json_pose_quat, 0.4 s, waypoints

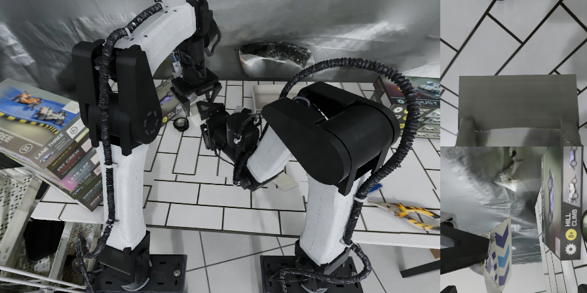R 373 60 137, 81 59 -8, -7 -4 -100, 80. L 383 70 164, -2 0 -100, 58 -81 -1, 68. Camera -83 -4 580, 62 2 -79, 1 -100 -2
{"right": {"position": [0.373, 0.060, 0.137], "rotation": [0.605, -0.654, 0.334, -0.307], "gripper": 0.080}, "left": {"position": [0.383, 0.070, 0.164], "rotation": [0.000, -0.952, -0.306, 0.008], "gripper": 0.068}}

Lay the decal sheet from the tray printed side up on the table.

{"right": {"rotation": [0.609, -0.654, 0.332, -0.304], "gripper": 0.040}, "left": {"position": [0.383, 0.070, 0.163], "rotation": [0.002, -0.951, -0.308, 0.006], "gripper": 0.065}}
